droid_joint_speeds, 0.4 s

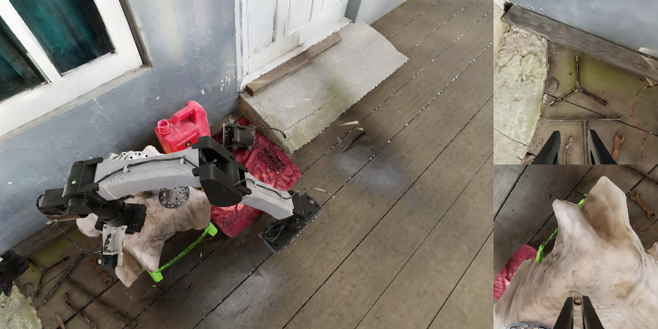R joints 56 128 125 -87 1 -79, 240 59 342, 0 0 -100, 71 71 0, 10. L joints 11 120 66 -7 -4 -8, 448 408 181, 45 17 -88, 35 -94 -1, 29. Camera -120 -17 1014, 39 -34 -85, -66 -75 -1

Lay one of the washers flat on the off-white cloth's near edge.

[-0.02, 0.08, 0.03, 0.04, 0.00, -0.02, 0.95, 0.00, 0.00, 0.00, 0.00, 0.00, 0.00, 0.67]
